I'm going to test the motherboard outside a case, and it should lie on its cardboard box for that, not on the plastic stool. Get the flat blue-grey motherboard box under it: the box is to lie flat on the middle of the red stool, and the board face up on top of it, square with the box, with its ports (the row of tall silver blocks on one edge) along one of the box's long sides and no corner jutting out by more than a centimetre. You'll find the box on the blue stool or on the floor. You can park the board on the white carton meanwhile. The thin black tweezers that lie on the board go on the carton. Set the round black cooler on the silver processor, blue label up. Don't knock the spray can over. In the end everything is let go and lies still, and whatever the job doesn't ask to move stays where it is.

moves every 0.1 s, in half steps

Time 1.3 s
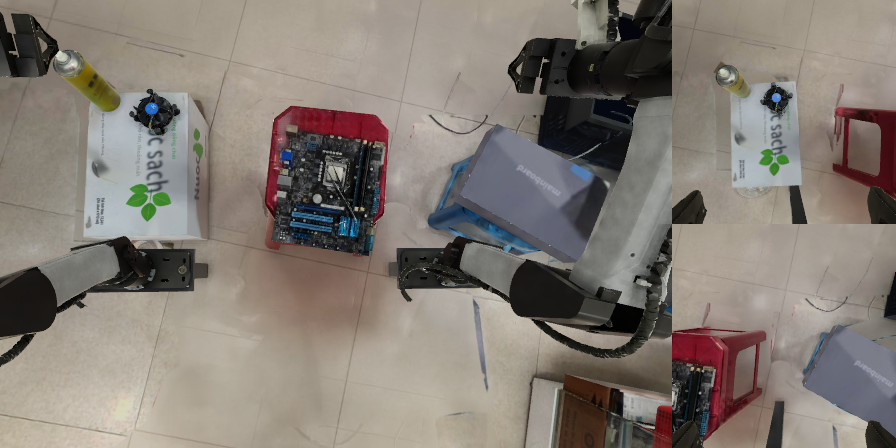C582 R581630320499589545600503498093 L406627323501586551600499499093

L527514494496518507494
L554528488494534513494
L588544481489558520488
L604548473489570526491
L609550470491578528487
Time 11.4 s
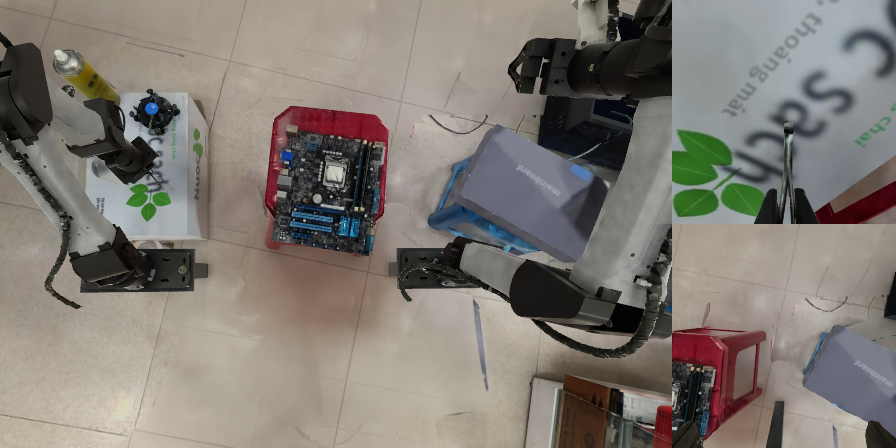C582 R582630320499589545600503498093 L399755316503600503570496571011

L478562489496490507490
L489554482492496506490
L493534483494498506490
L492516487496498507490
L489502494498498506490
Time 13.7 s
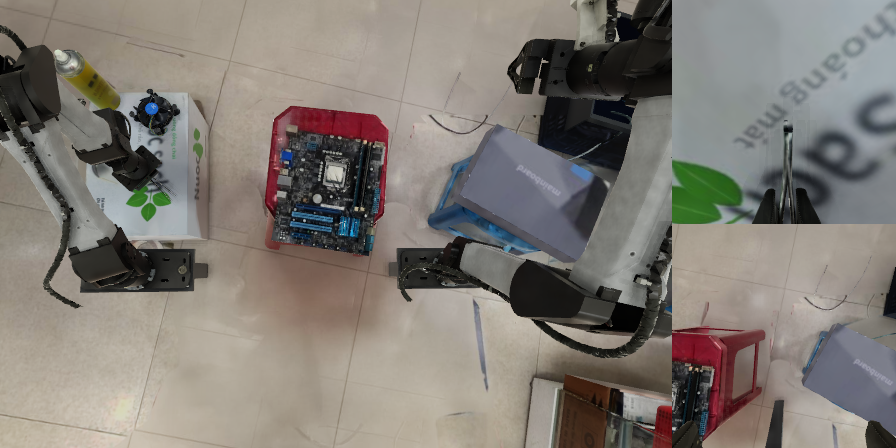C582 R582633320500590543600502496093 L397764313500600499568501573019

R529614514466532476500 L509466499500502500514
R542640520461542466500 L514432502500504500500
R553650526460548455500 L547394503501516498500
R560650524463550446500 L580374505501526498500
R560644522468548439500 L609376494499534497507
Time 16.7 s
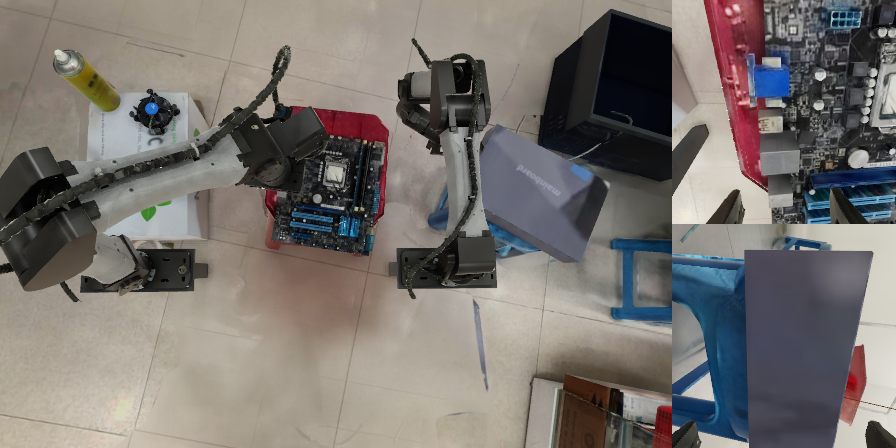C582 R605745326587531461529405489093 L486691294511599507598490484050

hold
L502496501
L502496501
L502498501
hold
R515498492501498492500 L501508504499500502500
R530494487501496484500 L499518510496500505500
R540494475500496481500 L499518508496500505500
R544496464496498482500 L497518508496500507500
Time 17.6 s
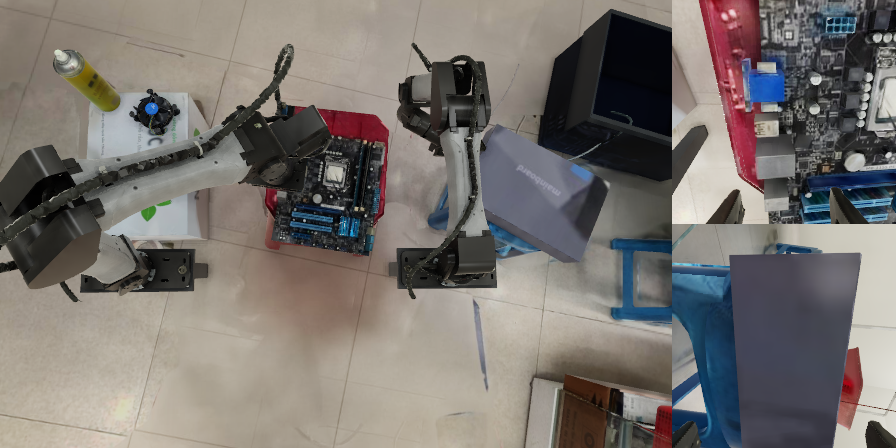C582 R608744324589526463523403489093 L487692295511599507598490485050

R545496460493500483500 L495536503494502511500
R542496461493500483500 L495552503491502516500
R537502457491502489500 L491568501487502519500
R533508452490506492500 L492572499487502521500
R524508466491506497500 L494548500491500514500
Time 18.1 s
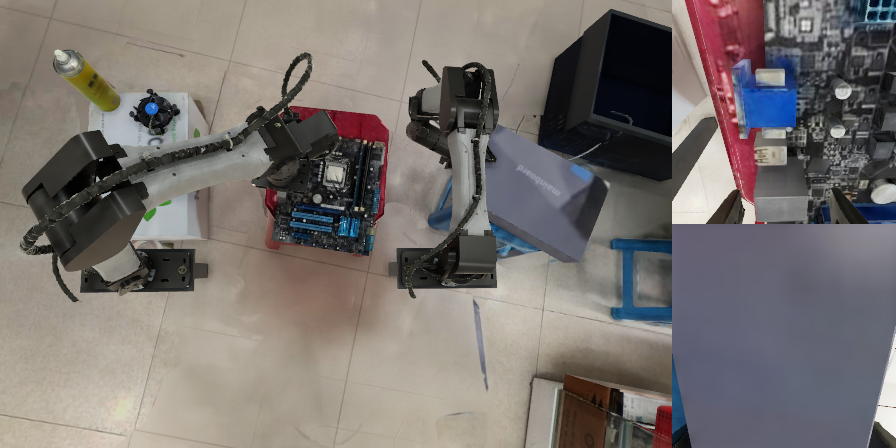C582 R615745316590517460516401493093 L487701295502600501599499485050

R513504479494504498500 L495526503496500507500
R505498491 L495512503
R503496497 L495510503
R503496497 L495510503
R503496497 L495510503
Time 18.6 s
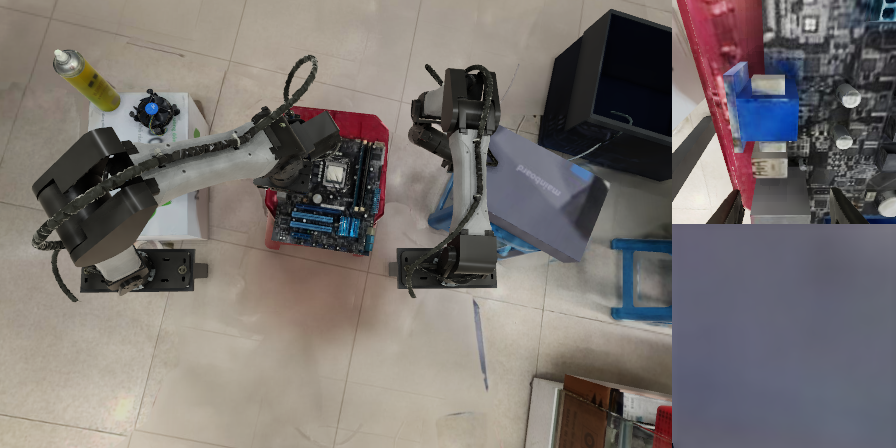C582 R616746315590516459515401495093 L487702295500600500599500485050

R503498497 L495510503
L495510503
L495508503
L496506501
L498504499
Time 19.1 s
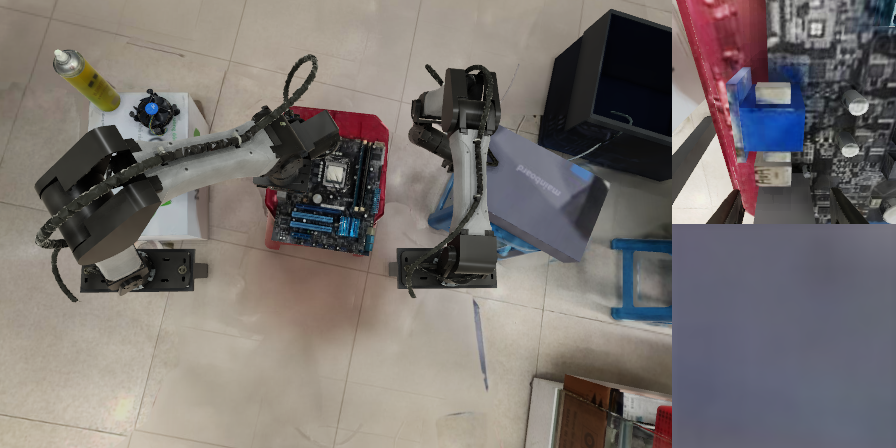C582 R616746315590516459515401495093 L487703295500600500599500485050

hold
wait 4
R501500498500500500460 L499500497499500502460
R501498498500500500460 L499500497499500502460
R499500502502500501460 L499500497499500502467
R497500503499500502460 L499500497500500500474
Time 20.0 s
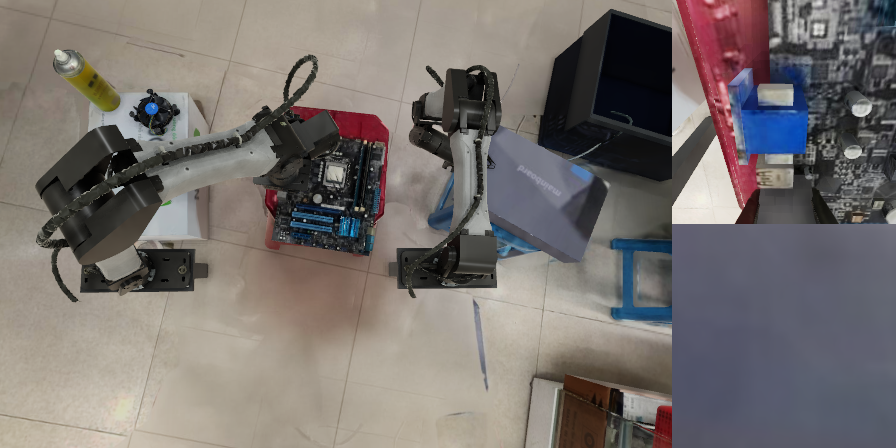C582 R616745314590515459514401495061 L486703295499600500599501484027

R497500503499502502460 L499500497500500500474
R497500503499502502460 L499500497500500500474
R497500503
R497502503
R497502503
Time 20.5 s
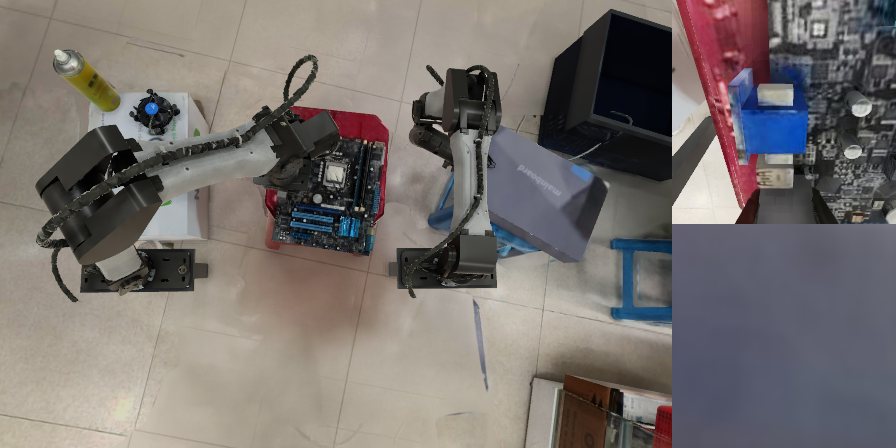C582 R616745314590515459514401495061 L486703295499600500599501484027

hold
hold
hold
R499504497
R499504497
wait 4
R503478497 L495478503
R506454494 L494456504499496502490
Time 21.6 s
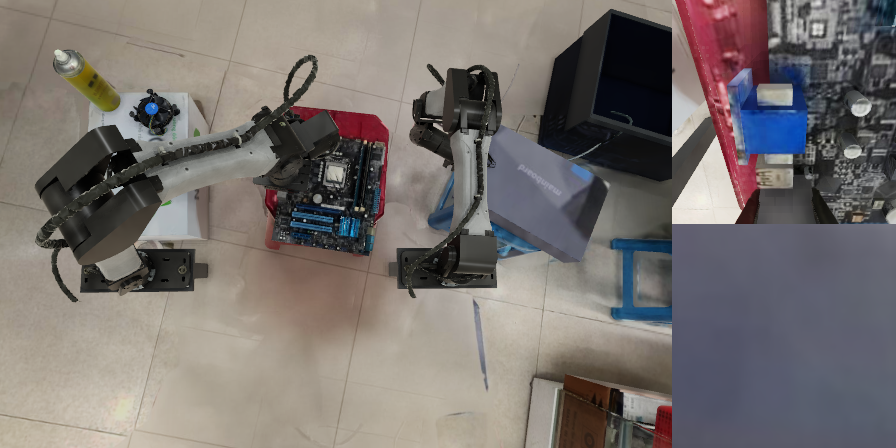C582 R617745314590515459514401497061 L486703295500600500599500484027

R511432493 L458438526497478501490
R511412504506500500490 L423422548497460501490
R513406511509500499460 L386420570500438500490
R514402509507500498460 L380426578504428495490
R518392510503496497460 L387434574508426490490
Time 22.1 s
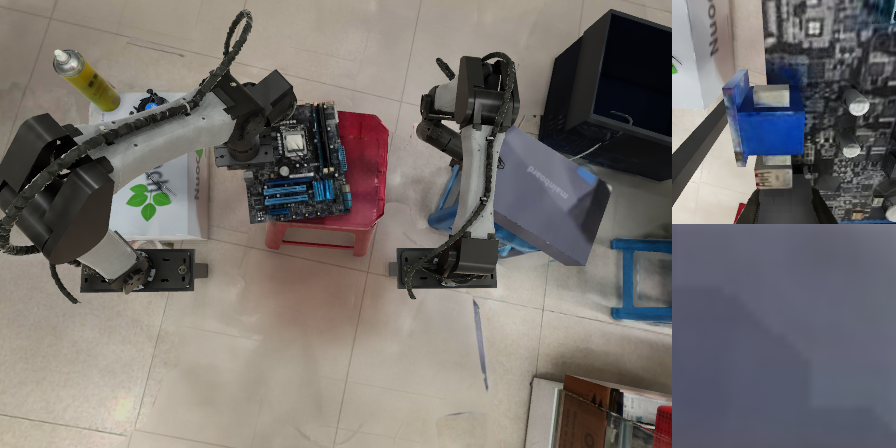C582 R617734311588518456518402495057 L465696305493600496598507516027

R520378511502494494460 L395438571508426488490
R520360515501492492490 L399440576510426489490
R520348517501490492490 L401440583512424489490
R516348514496490492490 L403440590512424489490
R518352510492488491490 L405434597514422490490
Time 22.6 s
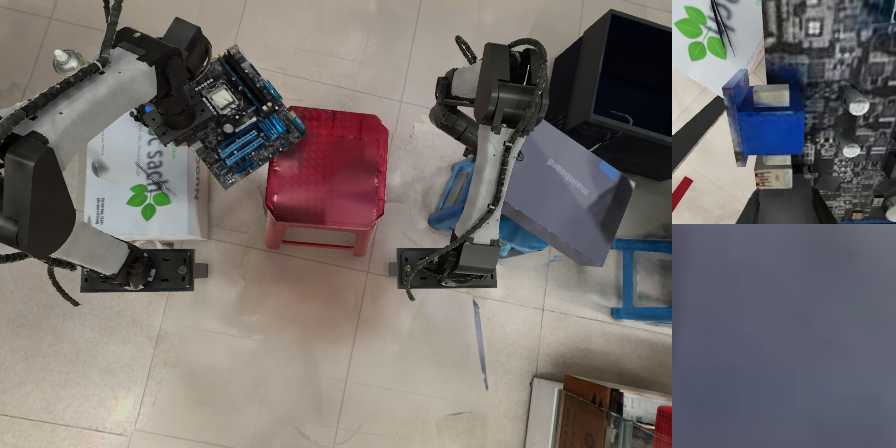C582 R618715312587521455518402490057 L439692317494599492576510564027

R516388508490488491490 L406430608518422491490
R513420504488488492490 L403436609520422492490
R513442504488488492490 L414448596516432495490
R513448506490488491490 L426454579514442496490
R513450506493488489490 L462460557514464496490
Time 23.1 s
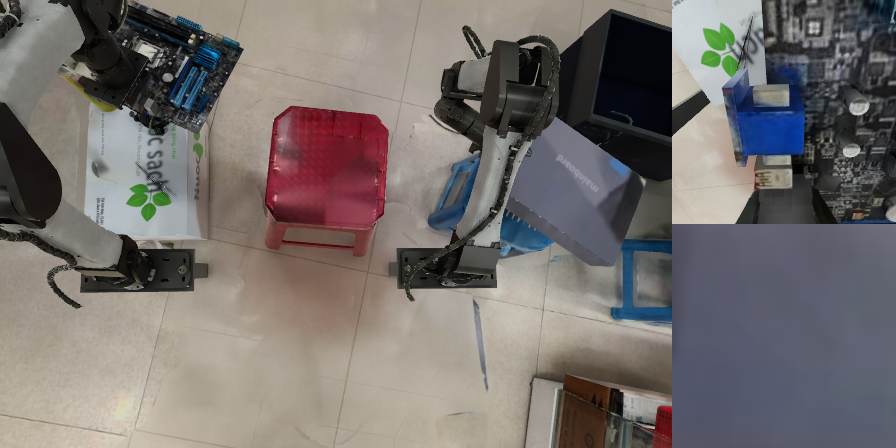C582 R619709311587521454519402491057 L419686331496600494538507592027

R513450506493488489490 L490464543515482494490
R513452511495488490490 L508466534515494494490
R512458515497488491490 L512466535515498494490
R510472514498490493490 L511466537516498495490
R506486508497492495490 L510466541517500493490
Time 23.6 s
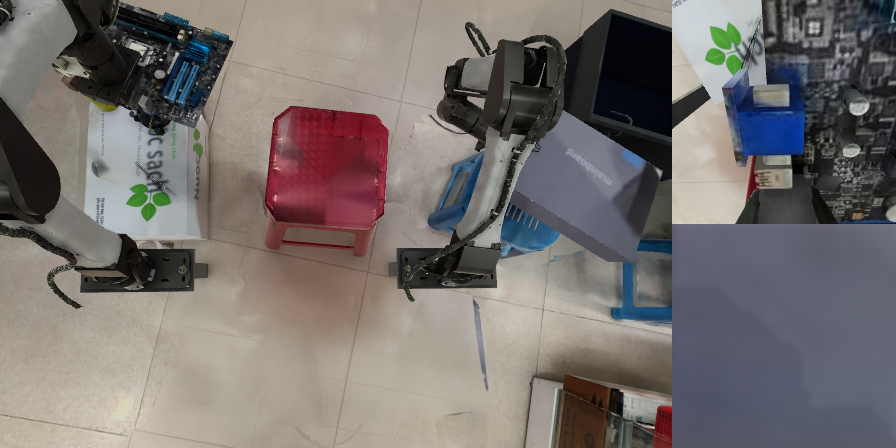C582 R620703312589517458516401494057 L417685332497600493533508594027

R503498503 L510468539516500495490
L508478528514500496490
R498504499 L504488514509500499490
R499506497 L503496505
R499506497 L501496503
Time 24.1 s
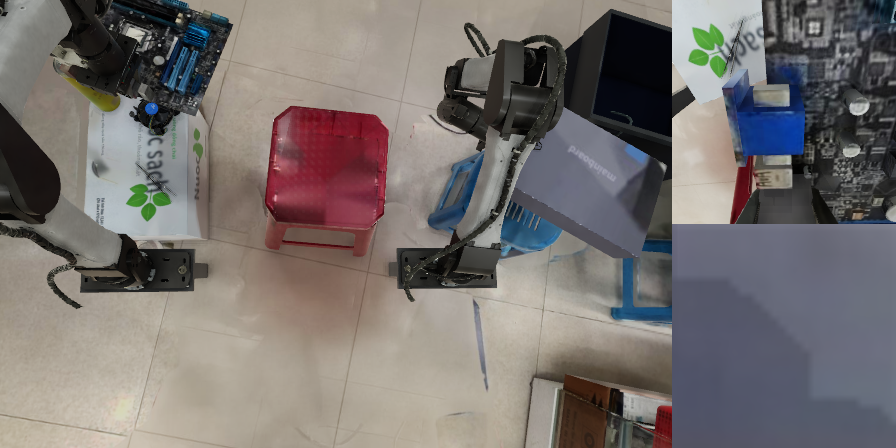C582 R621702313590515459515401496057 L418682335498600498533502594027

R499506497 L501496503
R499506497 L502496501
R498504499 L501496498
R498504499
R498504499
R498504499
R498504499
R498504499
R498504499
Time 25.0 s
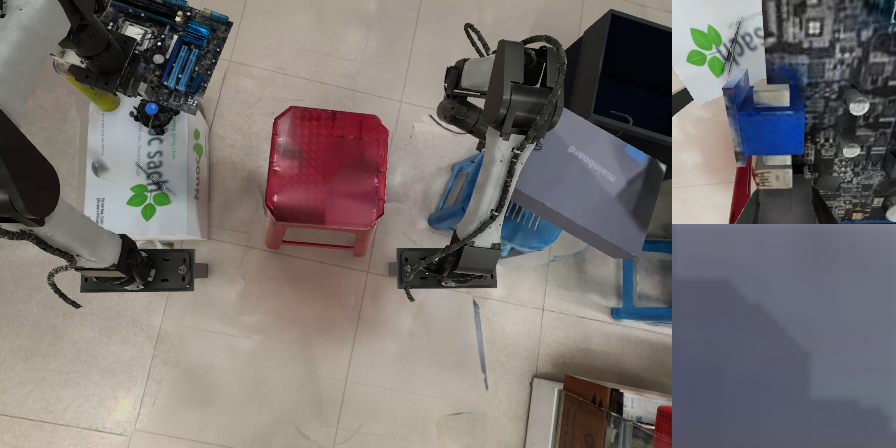C582 R621703313590515459515401495057 L418682335498600499533501594027

R498504499
hold
hold
hold
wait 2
R475480500500488500490
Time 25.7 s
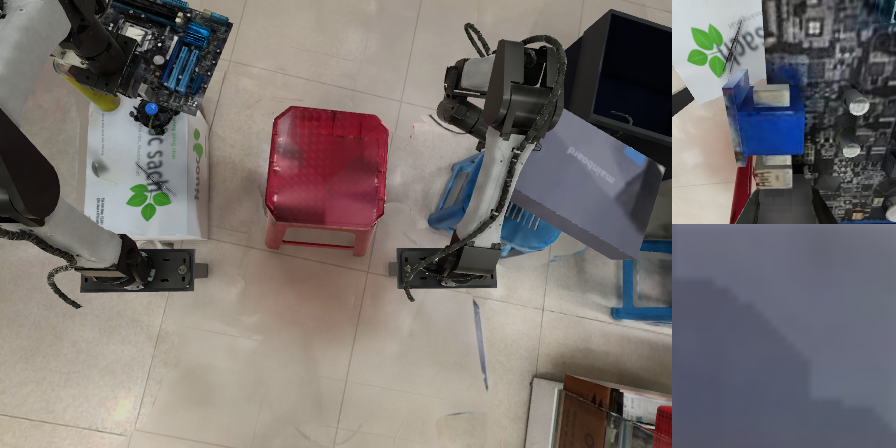C582 R620703312590516459515401495057 L418682335498600499533501594027

R449458502499474502490
R413428503501456503490
R393406513506444502490
R382404514508436503490
R382414507503434503490
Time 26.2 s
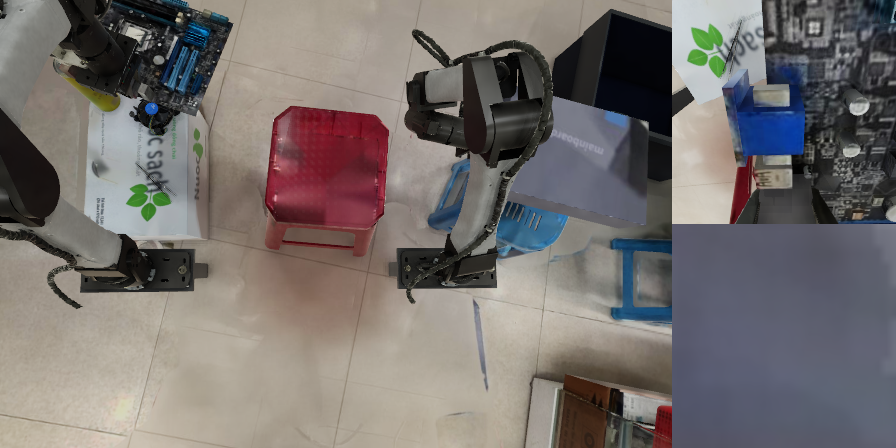C582 R601689312598518490518402499057 L418682335498600499533501594027

R377432495500430500490
R372444492498428499490
R369462482497426497490
R366472477497426495490
R368480467500428494490
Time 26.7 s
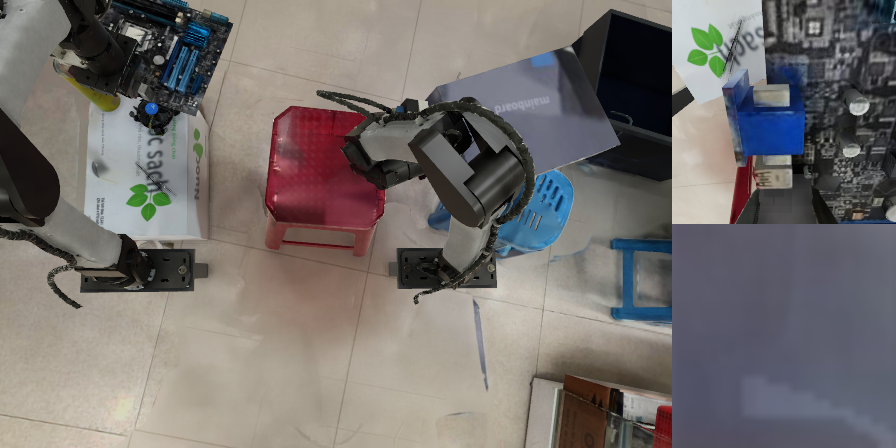C582 R571681310589518542516402509057 L418682335498600499533501594027

R370486461502432494490
R371488456503434497490
R375490451503436497490
R377492445499438496490
R378494441500440494490
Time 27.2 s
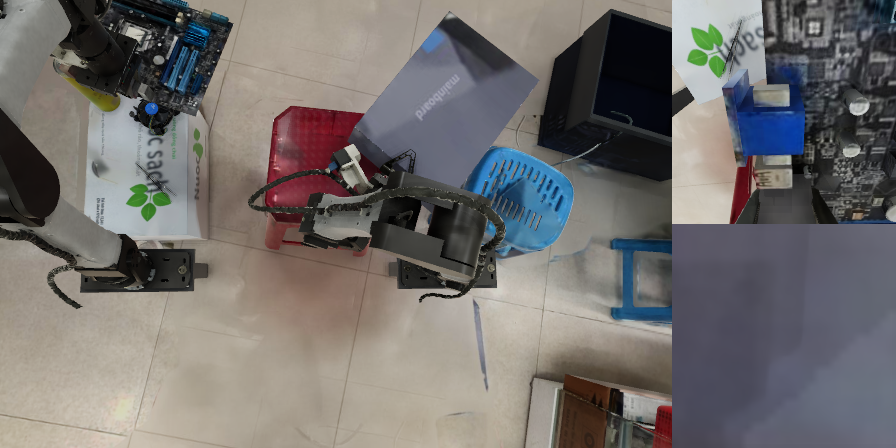C582 R541680301556517581511402513057 L418682335498600499533501594027

R381496433498440493490
R381498427498440493490
R388500419499440491490
R390504413499442489490
R405520412504446489490
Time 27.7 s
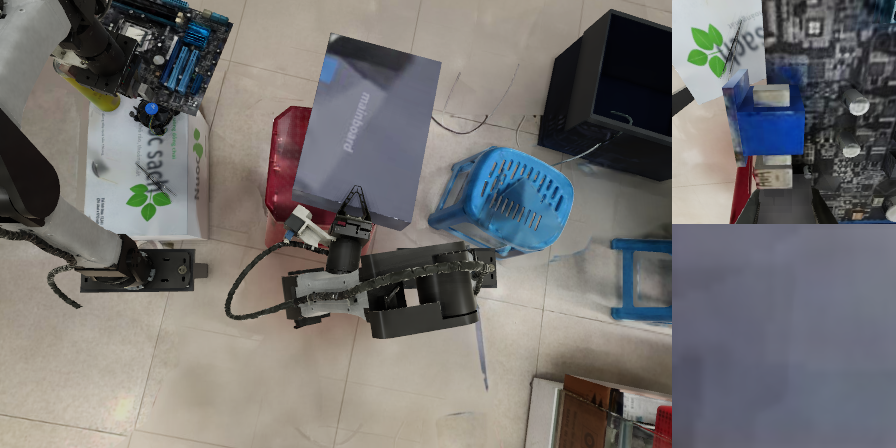C582 R517681284517519597506402518057 L418682335498600499533501594027

R417534414508450490490
R445544442509466490490
R466546468509478497490
R481544487510488501490
R489544494511494504490
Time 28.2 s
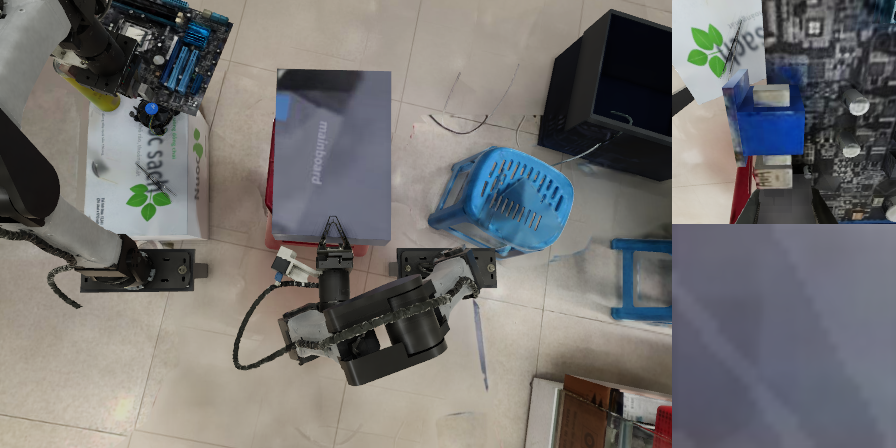C582 R509689274501515599497401515057 L418682335498600499533501594027

R491546495511494504490
R494544494511494506490
R495526496509494505490
R495512496505494504490
R494502498503494503490
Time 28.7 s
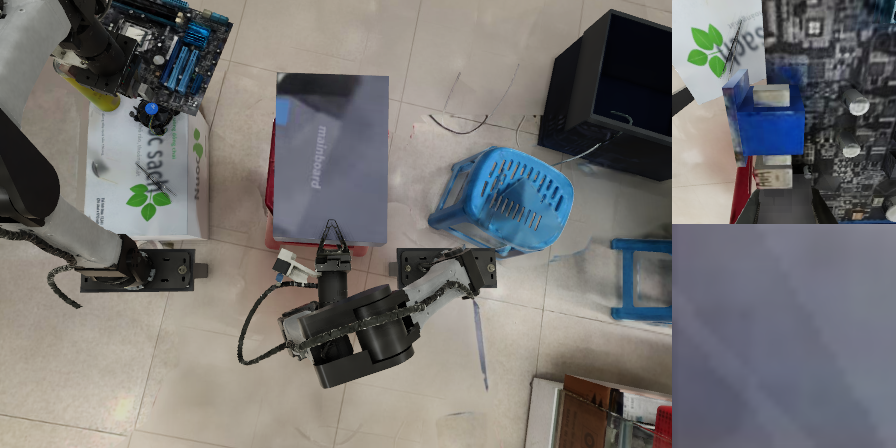C582 R509696273500510600499401510057 L418682335498600499533501594027

R495500496
R497500497
hold
hold
hold
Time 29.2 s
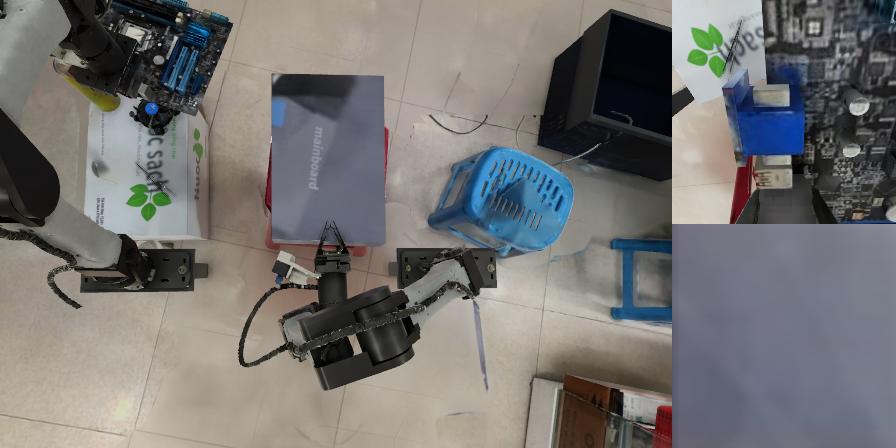C582 R508696273498509600500400509057 L418682335498600499533501594027

hold
hold
hold
hold
R502504501501500496520
R502508501501500496520
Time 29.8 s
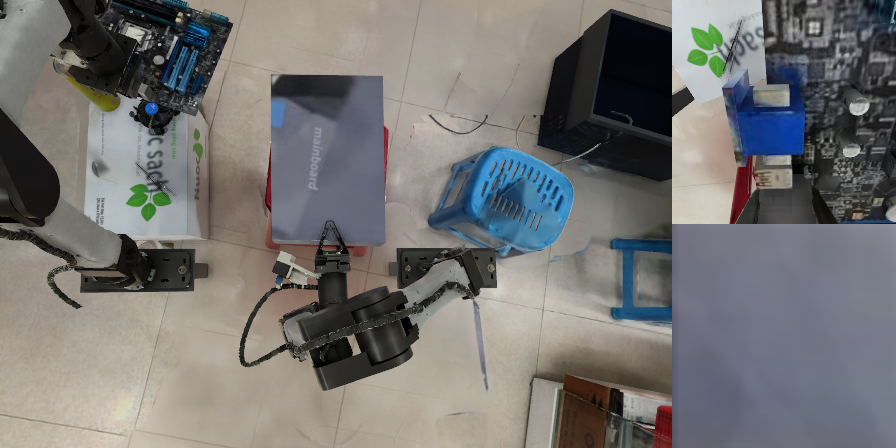C582 R508696273497509600500400509058 L418682335498600499533501594027

R503514499501502498535
R503522497497504501518
R503522491496504505509
R502522486493506508500
R501520471489506509500
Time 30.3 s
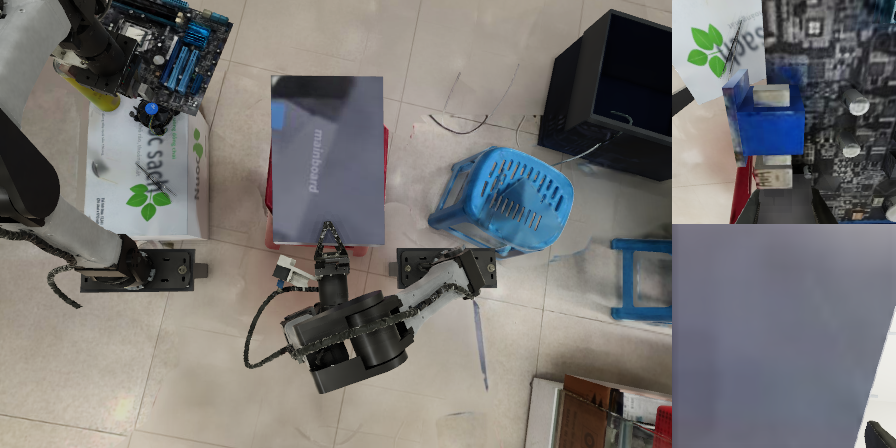C582 R507697272494506600494400506092 L418682335498600499533501594027

R503520459486508510500
R506518443482510509500
R507516433480514508500
R511506436477516505500
R513498441473516504500
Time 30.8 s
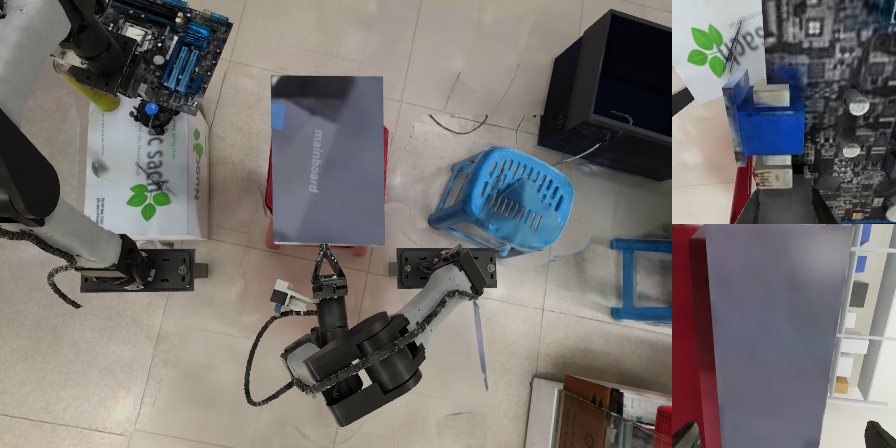C582 R505698261491511599495401511092 L418682335498600499533501594027

R516462459467518504500
R511428472458518505500
R526396504445528513500
R544380533436536517500
R577398567427546522500 L533496490498516499490
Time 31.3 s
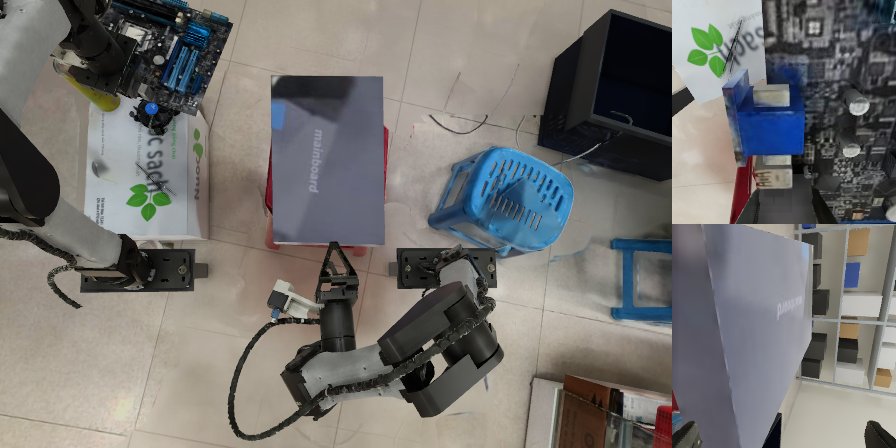C582 R509677260499536593507407536092 L419682335498600499533501594027

R596422586425550530500 L564490477498532499490
R609454584425550536500 L606482459498552499490
R603472576427548548500 L631476446501566498490
R593476569435548557500 L638470440501572498490
R583472567443548563500 L634468439501572498490
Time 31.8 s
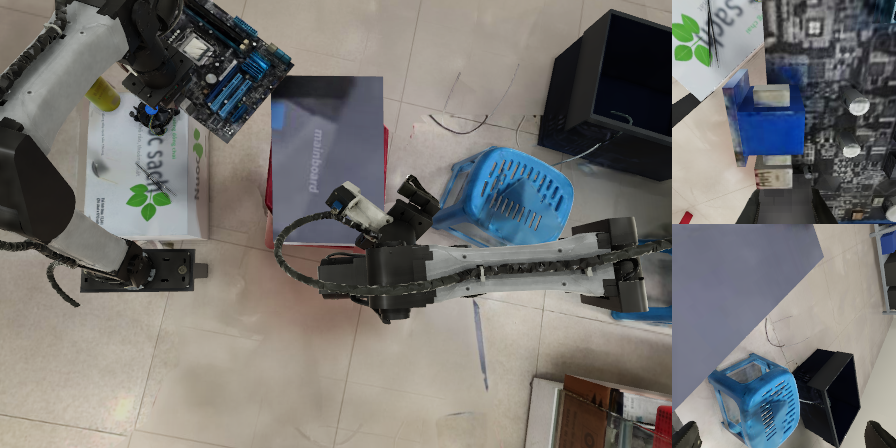C582 R536661282519571568550433555092 L442680328498600501566501575026

R570456567457548562500 L629476439498570499490
R558442572467546561500 L629480441498568499490
R544424578480542561500 L633484449499568497490
R543412586491540560500 L635492454499566497490
R544410597502534564500 L636508456498564499490
